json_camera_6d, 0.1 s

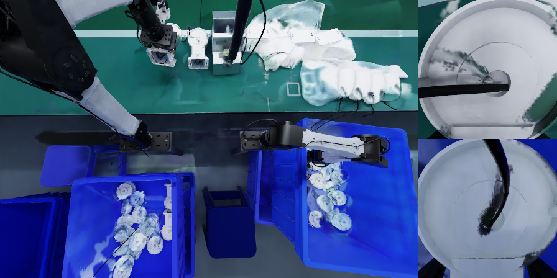R 564 170 919, -5 41 91, -99 -11 0, 90. L -170 -356 535, 4 -5 100, 98 20 -3, 65. Camera 961, 1 -17 -98
{"right": {"position": [0.564, 0.170, 0.919], "rotation": [-0.098, 0.907, -0.410, -0.994, -0.108, -0.002], "gripper": 0.090}, "left": {"position": [-0.170, -0.356, 0.535], "rotation": [0.197, -0.979, -0.055, 0.979, 0.199, -0.034], "gripper": 0.065}}

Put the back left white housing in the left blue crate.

{"right": {"position": [0.577, 0.170, 0.895], "rotation": [-0.097, 0.907, -0.410, -0.994, -0.108, -0.005], "gripper": 0.090}, "left": {"position": [-0.205, -0.326, 0.526], "rotation": [0.032, -0.997, -0.068, 0.999, 0.032, 0.005], "gripper": 0.023}}
